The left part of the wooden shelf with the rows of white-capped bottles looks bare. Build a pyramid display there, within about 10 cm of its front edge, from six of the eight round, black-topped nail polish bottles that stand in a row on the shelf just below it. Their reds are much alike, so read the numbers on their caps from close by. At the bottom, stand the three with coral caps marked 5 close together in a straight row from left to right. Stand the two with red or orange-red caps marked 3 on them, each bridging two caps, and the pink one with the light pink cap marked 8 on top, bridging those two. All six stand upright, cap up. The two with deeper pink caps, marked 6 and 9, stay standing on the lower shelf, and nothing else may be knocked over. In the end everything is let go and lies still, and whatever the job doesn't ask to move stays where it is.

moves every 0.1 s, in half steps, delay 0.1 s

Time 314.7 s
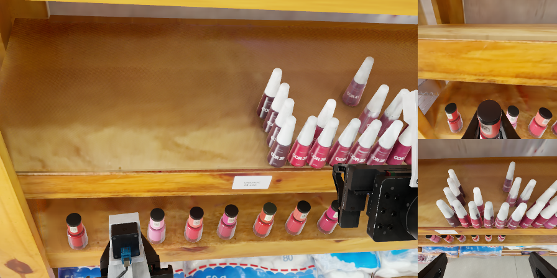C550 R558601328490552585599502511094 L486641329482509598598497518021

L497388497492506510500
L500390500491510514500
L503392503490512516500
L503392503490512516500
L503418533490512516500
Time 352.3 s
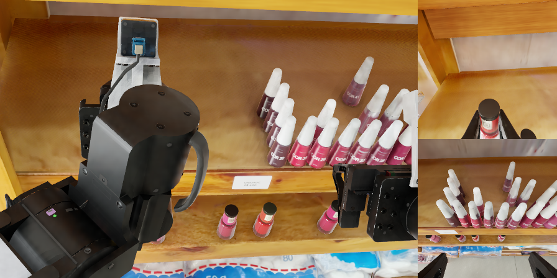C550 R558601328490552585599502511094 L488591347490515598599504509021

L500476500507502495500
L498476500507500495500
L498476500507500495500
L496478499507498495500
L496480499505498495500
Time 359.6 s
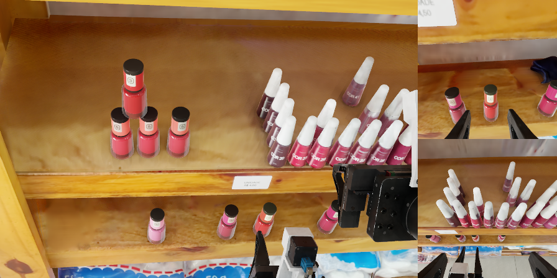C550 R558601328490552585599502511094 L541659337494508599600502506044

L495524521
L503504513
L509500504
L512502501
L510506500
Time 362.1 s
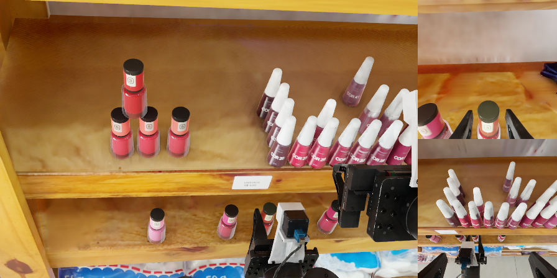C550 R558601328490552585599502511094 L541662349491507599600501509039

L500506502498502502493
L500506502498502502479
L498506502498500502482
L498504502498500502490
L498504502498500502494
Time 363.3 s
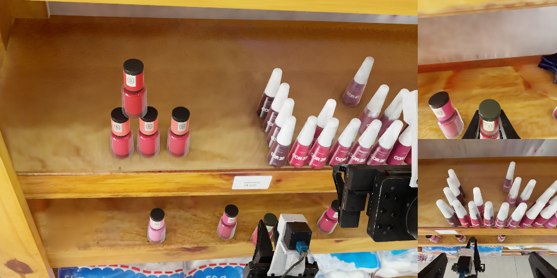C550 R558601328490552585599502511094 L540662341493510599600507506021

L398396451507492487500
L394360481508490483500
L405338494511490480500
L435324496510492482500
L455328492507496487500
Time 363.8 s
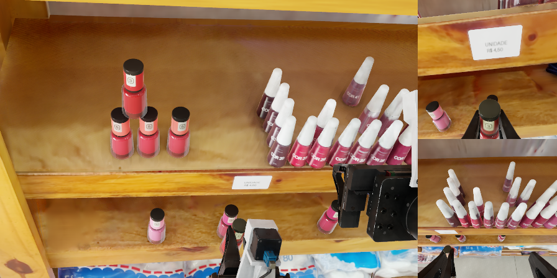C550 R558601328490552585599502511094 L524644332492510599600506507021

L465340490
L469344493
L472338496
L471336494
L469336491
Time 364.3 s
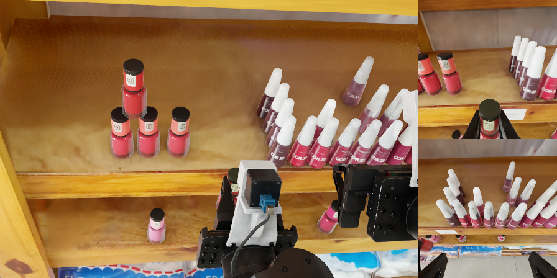C550 R558601328490552585599502511094 L519614332492508599600501508021

L465340490
L452358506
L436376521
L421422544
L416454557
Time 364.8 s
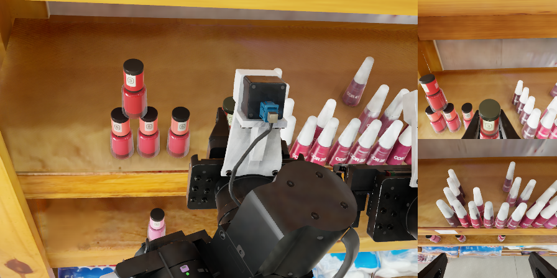C550 R558601328490552585599502511094 L511587337490509599599501510021

L427480554
L439490544502508498500
L460494524505510497500
L471484512510508494500
L484474499510508492500
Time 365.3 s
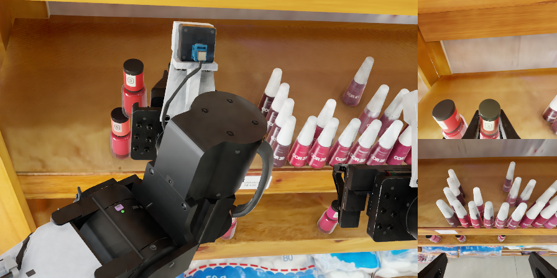C550 R558601328490552585599502511094 L499591348489512599599505511021

L491472494510506494500
L494472490507504495500
L492472490507502495500
L490472490508500493500
L490472490510500494500
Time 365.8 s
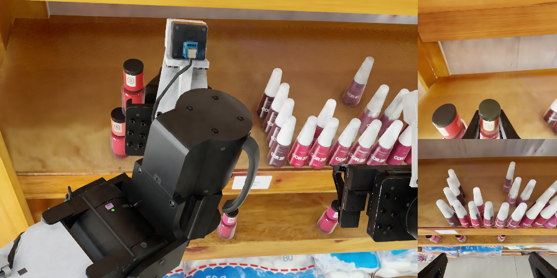C550 R558601328490552585599502511094 L498591349491512599600504509021

L490472490508500493500
L492474492508500493500
L495478495507500495500
L498488498
hold
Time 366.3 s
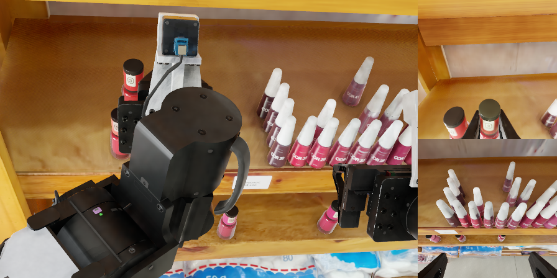C550 R558601328490552585599502511094 L497587347492508599600501508021

L502504500
L502506500
L502504500
L502506500
L502504500
L502504500
L502504500
L502504500
L502504502
L498508502
L498514502
L498520502
L496518501
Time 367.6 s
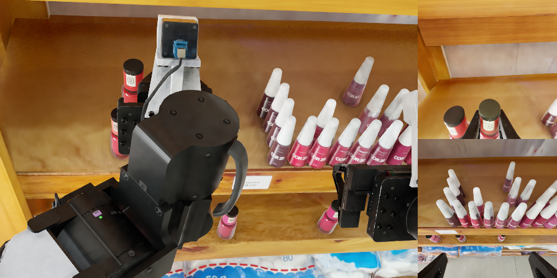C550 R558601328490552585599502511094 L497588347492508599600502508021

L496512501
L496506501
L498502502
L498506502
L498506502
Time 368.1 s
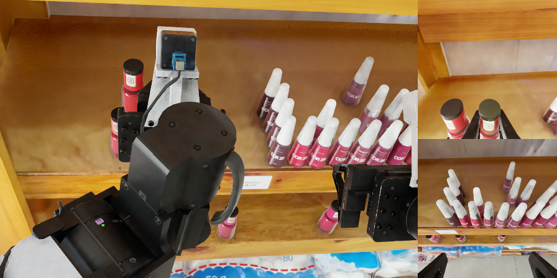C550 R558601328490552585599502511094 L497591347492508599600501508021

L496506501
L496504501
L496504501
L496506501
L498504502
L496504501
L498504502
L498504500
L498504500
L500504500
L500504500
L500504500
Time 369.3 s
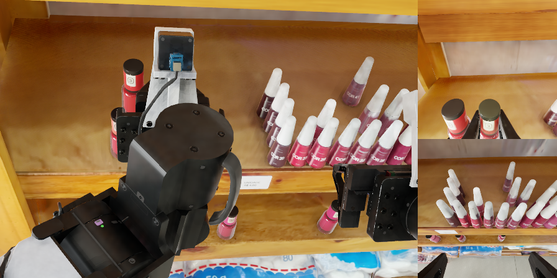C550 R558601328490552585599502511094 L496591348492507599600501508021

L500504500
L500504500498500502514
L498504500498500502509
L500502500498500502505
L500494498
L502480498
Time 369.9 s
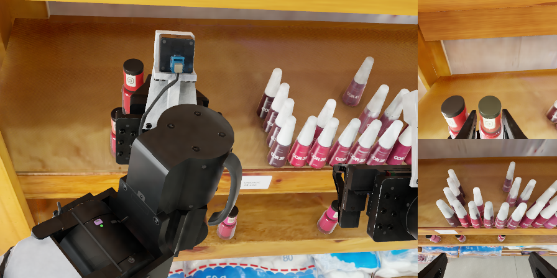C550 R558601328490552585599502511094 L496593348491509599600503509031

L502468498
L502452498503500495500
L504436501506500493500
L504426501506500491500
L502428498506500493500
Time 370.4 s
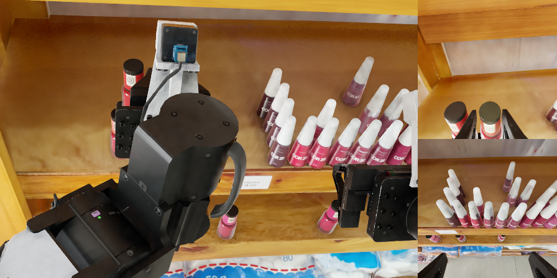C550 R558601328490552585599502511094 L496589348491510599600504509031

L504438493503500495500
L505448487
L507462467503500497506
L507470448503500497506
L510484418503500495505
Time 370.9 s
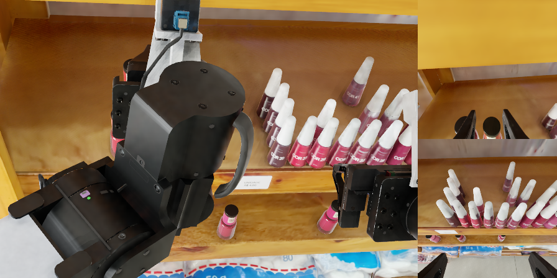C550 R558601328490552585599502511094 L496581346491510599600504508034

L506500399506498493500
L497550418504494493500
L495590446504492493500
L495618476504490491500
L500624492507492487500
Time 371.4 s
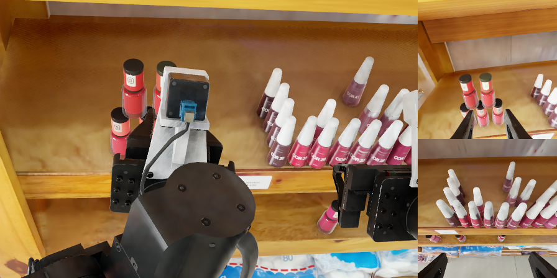C550 R558601328490552585599502511094 L498592330494511599600508505037

L503614497510494482500
L508610500513496478500
L512612501513496478500
L515614499513496478500
L515610499513496478500
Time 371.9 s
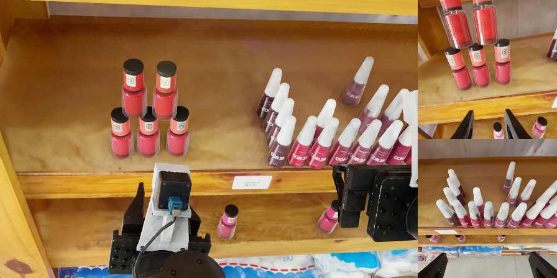C550 R558601328490552585599502511094 L496623329491513599599512507037

L513610499515498477500
L510608500515498477500
L510608500516498475500
L507590514516498475505
L504574528516498475505
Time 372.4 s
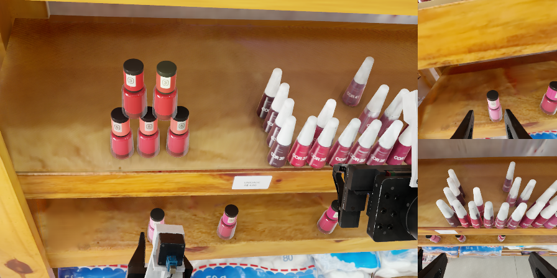C550 R558601328490552585599502511094 L496654329491514599599513507038

L501542531516498475500
L503518535515498477500
L511492525515500479500
L515486516512502484500
L513490507508502490500
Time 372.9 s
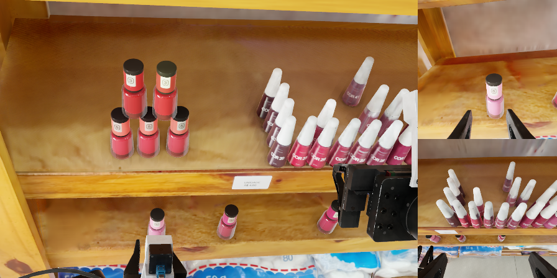C550 R558601328490552585599502511094 L495664334490510599599506509041

L511496505506502493500
L511498505503502495500
L509500504
L507502504
L504504501
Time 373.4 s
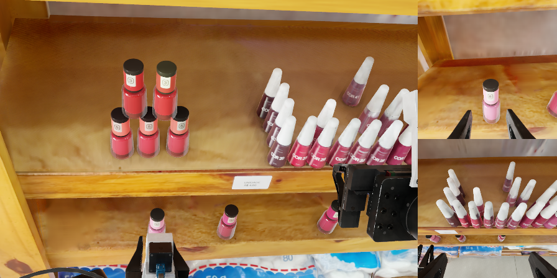C550 R558601328490552585599502511094 L496663334491508599600502509041

hold
hold
hold
hold
hold
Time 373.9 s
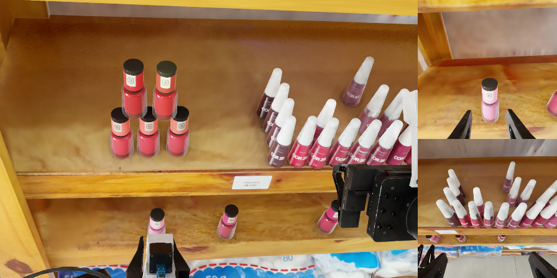C550 R558601328490552585599502511094 L497663335492508599600502508041

L500498508
L500498518
L498498538
L494502554
L493508550
L496512538496502507500
L501514516494504509495
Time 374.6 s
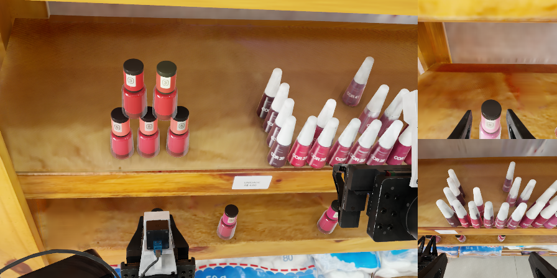C550 R558601328490552585599502511094 L496661343490506599599497510041

L503514507494504509495
L502512502494502507492
L500510502496500507495
L498508502496500507480
L498508502497500505482
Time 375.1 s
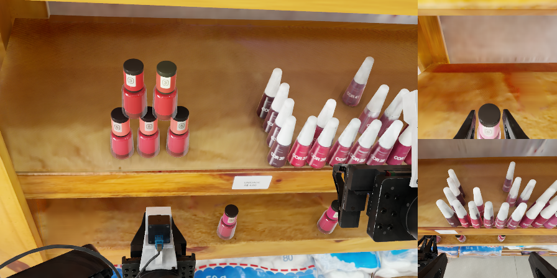C550 R558601328490552585599502511094 L496662344491507599600499509028

L498508500497500505490
L498508500497500505494
L498496500497500505494
L498484498497500503494
L501474467497500503504
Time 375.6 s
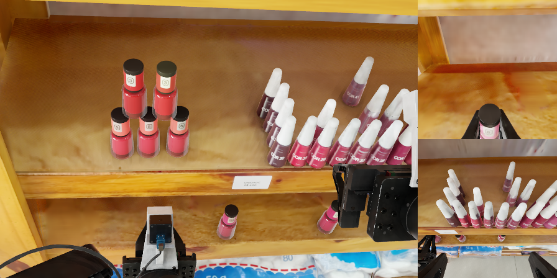C550 R558601328490552585599502511094 L496662344491507599600500509021

L504466435
L507442413
L516416405503498495500
L514376437506494491500
L505354468506490489500
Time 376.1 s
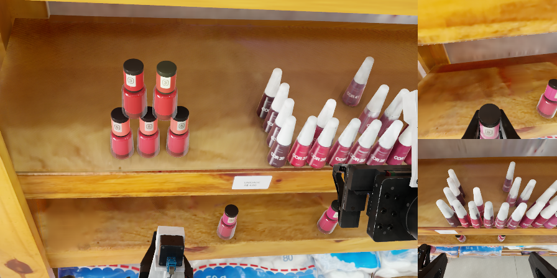C550 R558601328490552585599502511094 L500655332496510599600506504021

L503348488504488493500
L505352495501490496500
L510358494498492500500
L510364490498494502500
L513362488
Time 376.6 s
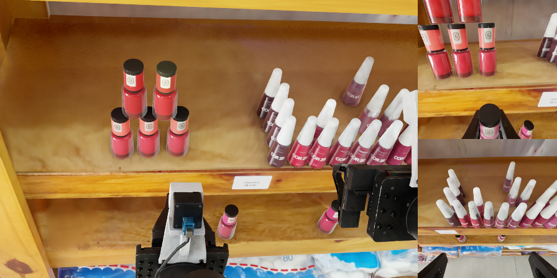C550 R558601328490552585599502511094 L503625331493507600600501507021

L511360486
L509356486
L507352485
L505350485
L504348482
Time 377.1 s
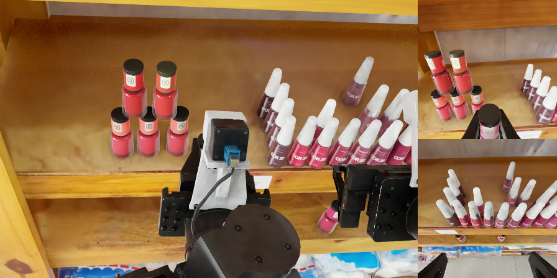C550 R558601328490552585599502511094 L509594332493507599600503507021

L497360485
L494378490
L491426496495496503500
L490458498495496505500
L490486498495496503500
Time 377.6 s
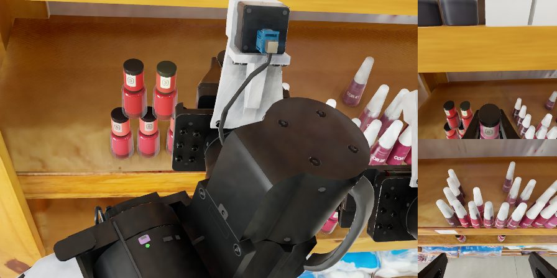C550 R558601328490552585599502511094 L510571332493507600600501507021

L493492494
L493490494
L491484494504498493500
L491480494505498489500
L493480494505498489500
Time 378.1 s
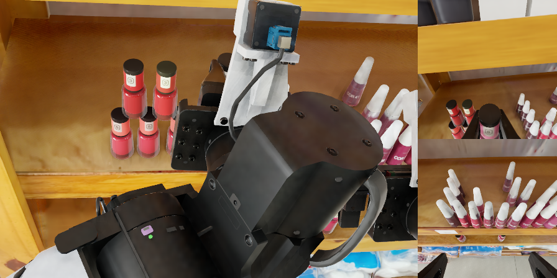C550 R558601328490552585599502511094 L510572332492510599600507507021

L493480494505498489500
L493480494506498491500
L493484494504498493500
L493486496503498495500
L493488496
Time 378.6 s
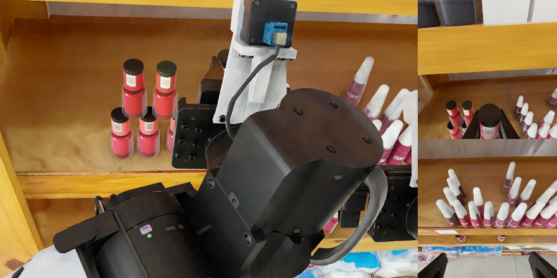C550 R558601328490552585599502511094 L510571332492509599600503508021

L493490496
L495490497
L495492497
L497494497
L498496500
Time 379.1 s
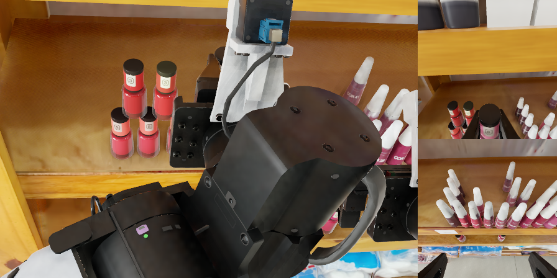C550 R558601328490552585599502511094 L509570331491508599600502509021

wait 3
L497502505
L492502510
L480500524
L467498538
L459500548
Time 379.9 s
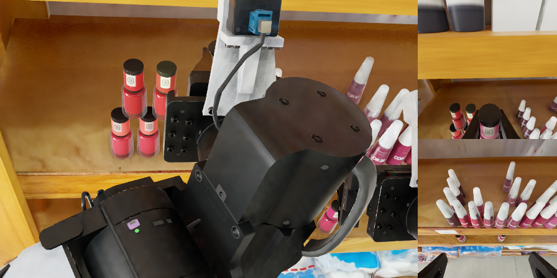C550 R558601328490552585599502511094 L507569333490508599599500510021

L460504551499506504500
L464512552497508505500
L469520550496510507500
L476526546496510509500
L479526538496510507500
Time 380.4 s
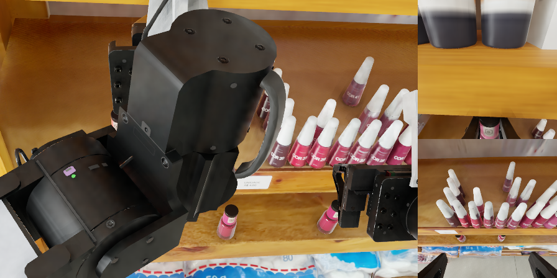C550 R558601328490552585599502511094 L495567343487507599599498513021

L487522530497510505500
L493518521497510505500
L499514512499510504500
L502512509499508504500
L503510505499506504500
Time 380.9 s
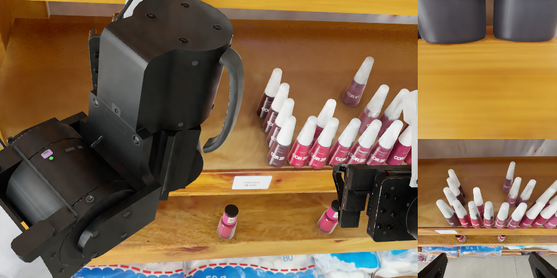C550 R558601328490552585599502511094 L492569347489508599599500511021

L505510505499504504500
L505510505
L505510505
L503510505
L503510505
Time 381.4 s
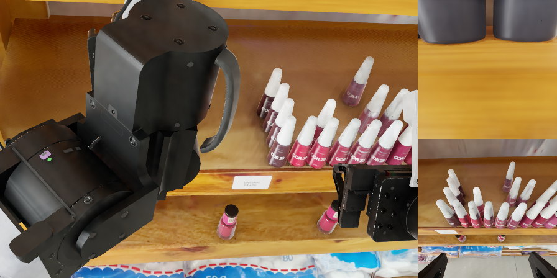C550 R558601328490552585599502511094 L492569348490508599600500510021

L502508502
L502504500
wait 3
L500506500
L500508500
L500512500
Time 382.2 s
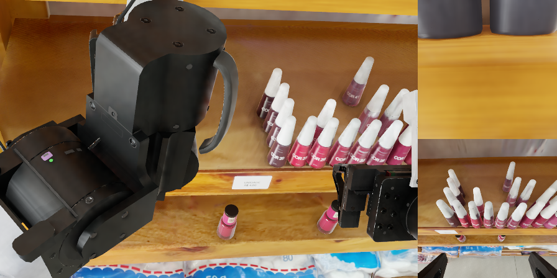C550 R558601328490552585599502511094 L492570348491508599600502509021

L500510498
L498506498
L498504498
L500504500
L500504500
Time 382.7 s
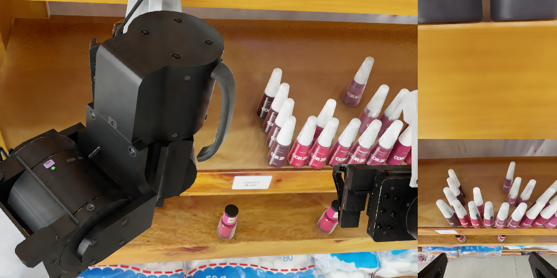C550 R558601328490552585599502511094 L492572348491508599600501509021

L500504500
L500504500
L500504500
L500504500
L500504500
L500504500
L502504500
L502504500
L502504500
L502504500
L502504500
L502504500498500500519
